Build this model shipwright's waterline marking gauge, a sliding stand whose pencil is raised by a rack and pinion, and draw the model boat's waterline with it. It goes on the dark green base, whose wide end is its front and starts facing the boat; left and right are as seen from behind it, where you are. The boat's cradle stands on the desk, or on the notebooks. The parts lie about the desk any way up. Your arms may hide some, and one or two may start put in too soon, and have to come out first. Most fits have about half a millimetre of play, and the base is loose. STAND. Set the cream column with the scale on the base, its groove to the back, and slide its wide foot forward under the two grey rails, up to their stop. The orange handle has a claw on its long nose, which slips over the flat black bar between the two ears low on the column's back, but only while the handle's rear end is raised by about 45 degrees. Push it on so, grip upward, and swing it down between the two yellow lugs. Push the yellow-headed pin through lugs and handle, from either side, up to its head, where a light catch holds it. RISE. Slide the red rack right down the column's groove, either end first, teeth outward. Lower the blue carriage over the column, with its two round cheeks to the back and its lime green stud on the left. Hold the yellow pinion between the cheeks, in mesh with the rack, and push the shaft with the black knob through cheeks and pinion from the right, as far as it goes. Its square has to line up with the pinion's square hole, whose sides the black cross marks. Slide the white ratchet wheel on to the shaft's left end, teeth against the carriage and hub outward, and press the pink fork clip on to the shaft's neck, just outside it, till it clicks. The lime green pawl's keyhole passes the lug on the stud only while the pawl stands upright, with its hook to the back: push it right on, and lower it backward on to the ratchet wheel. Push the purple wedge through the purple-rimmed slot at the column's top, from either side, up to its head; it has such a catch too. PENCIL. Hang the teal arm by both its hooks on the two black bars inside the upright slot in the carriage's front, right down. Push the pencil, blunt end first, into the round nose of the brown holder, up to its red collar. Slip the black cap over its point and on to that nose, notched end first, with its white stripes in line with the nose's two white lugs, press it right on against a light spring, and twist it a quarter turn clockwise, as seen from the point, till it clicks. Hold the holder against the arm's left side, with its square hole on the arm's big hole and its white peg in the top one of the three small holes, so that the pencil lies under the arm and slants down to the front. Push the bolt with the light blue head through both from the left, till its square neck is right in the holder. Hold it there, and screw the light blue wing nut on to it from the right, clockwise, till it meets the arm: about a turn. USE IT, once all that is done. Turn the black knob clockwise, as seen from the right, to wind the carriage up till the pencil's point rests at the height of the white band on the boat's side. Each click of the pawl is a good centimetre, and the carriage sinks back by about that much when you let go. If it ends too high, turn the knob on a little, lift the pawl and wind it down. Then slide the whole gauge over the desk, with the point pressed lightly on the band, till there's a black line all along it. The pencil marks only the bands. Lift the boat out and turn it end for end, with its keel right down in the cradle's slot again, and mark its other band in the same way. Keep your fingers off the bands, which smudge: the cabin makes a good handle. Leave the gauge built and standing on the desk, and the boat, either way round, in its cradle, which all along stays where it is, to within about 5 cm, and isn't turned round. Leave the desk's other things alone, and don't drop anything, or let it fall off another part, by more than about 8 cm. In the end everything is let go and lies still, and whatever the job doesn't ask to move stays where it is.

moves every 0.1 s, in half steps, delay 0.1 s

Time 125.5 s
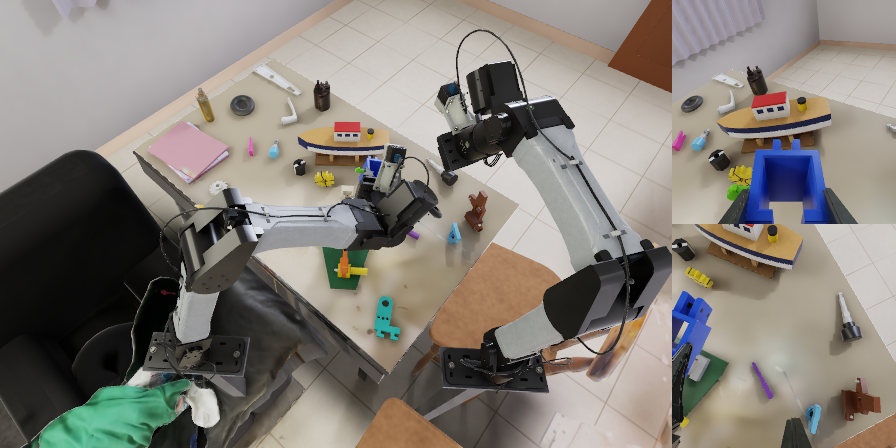C558 R547653381478583551591499542000 L515666382493526596597523501040

R441544490494486497500 L459408474509496481490
R442546484492488497500 L462404467508500475490
R435548485492488499500 L461408458504502472490
R422552481492484499500 L458404450502506472490
